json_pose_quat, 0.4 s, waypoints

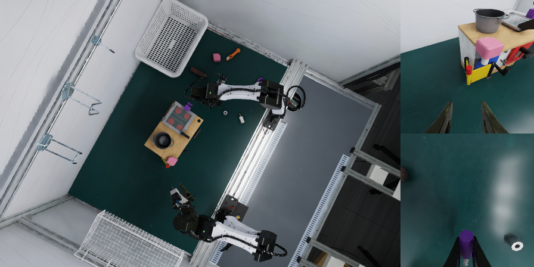R 337 -212 51, 1 -14 -99, -100 2 -2, 15. L 291 263 184, 77 -48 -43, -54 -84 -1, 40. Camera 286 43 1378, 2 -4 -100, -89 -46 0
{"right": {"position": [0.337, -0.212, 0.051], "rotation": [0.046, 0.698, -0.712, 0.055], "gripper": 0.015}, "left": {"position": [0.291, 0.263, 0.184], "rotation": [0.146, 0.810, -0.238, 0.516], "gripper": 0.040}}

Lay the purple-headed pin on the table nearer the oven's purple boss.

{"right": {"position": [0.366, -0.223, 0.019], "rotation": [0.055, 0.639, -0.765, 0.052], "gripper": 0.000}, "left": {"rotation": [0.147, 0.810, -0.238, 0.515]}}
